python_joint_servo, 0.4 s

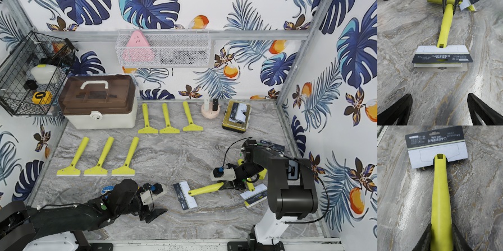R joints -1 97 51 -53 -41 -104, 233 -198 40, -12 66 -74, 99 17 -1, 27. L joints -50 71 16 18 15 11, 169 38 50, 30 -75 -59, -93 -38 1, 77. Camera -128 -61 883, 62 -1 -78, -1 -100 0
right.servo_j([-0.018, 1.691, 0.885, -0.928, -0.711, -1.819])
right.gripper.move(0.027)
left.servo_j([-0.870, 1.243, 0.273, 0.322, 0.257, 0.189])
left.gripper.move(0.077)

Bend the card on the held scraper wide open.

right.servo_j([-0.002, 1.697, 0.841, -0.830, -0.696, -1.794])
right.gripper.move(0.000)
left.gripper.move(0.078)
